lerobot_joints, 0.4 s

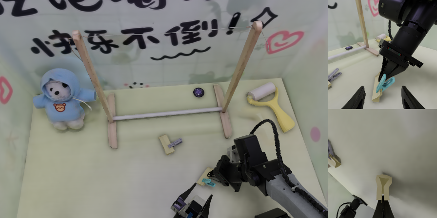R joints 14 65 24 -31 -32 57, 174 -175 33, 13 58 -81, -57 -62 -54, 2. L joints -92 119 41 69 -52 -6, 115 -129 88, 76 -64 -10, -65 -76 -2, 54. Camera 32 -18 852, 43 -2 -90, -7 -100 -1
{"right_j1.pos": 14.1, "right_j2.pos": 64.9, "right_j3.pos": 24.5, "right_j4.pos": -31.2, "right_j5.pos": -32.0, "right_j6.pos": 56.9, "right_grip.pos": 2, "left_j1.pos": -92.1, "left_j2.pos": 119.4, "left_j3.pos": 41.2, "left_j4.pos": 69.2, "left_j5.pos": -51.5, "left_j6.pos": -5.8, "left_grip.pos": 58}

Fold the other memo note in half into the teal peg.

{"right_j1.pos": 9.9, "right_j2.pos": 60.6, "right_j3.pos": 15.6, "right_j4.pos": -14.6, "right_j5.pos": -41.2, "right_j6.pos": 55.4, "right_grip.pos": 0, "left_j1.pos": -92.1, "left_j2.pos": 119.4, "left_j3.pos": 41.2, "left_j4.pos": 69.2, "left_j5.pos": -51.5, "left_j6.pos": -5.8, "left_grip.pos": 58}
